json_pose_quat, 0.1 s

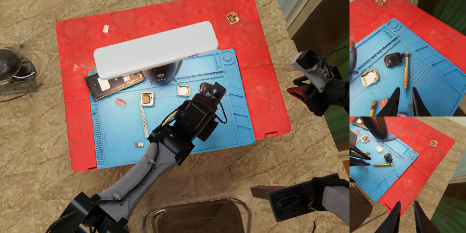R 282 -315 147, 51 36 -78, 58 -82 0, 26. L 302 -98 50, 38 -52 -76, -80 -60 0, 24. Camera 140 37 817, 22 -6 -97, -27 -96 0
{"right": {"position": [0.282, -0.315, 0.147], "rotation": [0.099, -0.900, -0.285, -0.314], "gripper": 0.026}, "left": {"position": [0.302, -0.098, 0.050], "rotation": [0.155, 0.839, -0.421, 0.307], "gripper": 0.024}}

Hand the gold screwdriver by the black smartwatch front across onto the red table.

{"left": {"position": [0.302, -0.096, 0.038], "rotation": [0.152, 0.841, -0.421, 0.302]}}
